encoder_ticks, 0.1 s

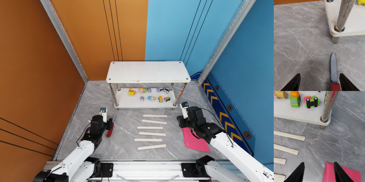R joints 20 56 38 -31 11 5, 276 -237 129, 66 4 -75, 16 -98 9, 52. L joints -8 59 16 7 -5 0, 298 280 71, 81 -2 -59, -6 -100 -5, 68. Camera -53 58 797, 64 0 -77, 0 -100 -1
2278,2687,2485,1694,2174,2108,52,1960,2719,2227,2129,1986,2048,68

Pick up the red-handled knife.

2331,2690,2567,1529,2148,2132,42,1945,2638,2224,1995,1999,2033,62
